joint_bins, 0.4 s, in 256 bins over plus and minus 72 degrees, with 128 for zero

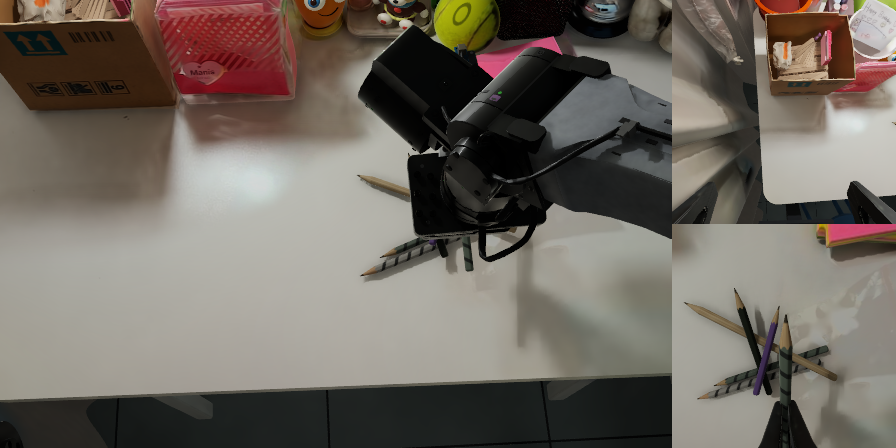R joints 47 101 70 -52 8 41, 252 -75 70, 19 1 -98, 9 -100 1, 6. L joints 13 76 98 -84 7 12, 273 352 308, 47 -2 -88, -2 -100 1, 95. Camera 0 -5 709, 35 6 -93, 2 -100 -6

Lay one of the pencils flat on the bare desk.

130 131 132 126 127 131 0 128 128 128 128 128 128 255
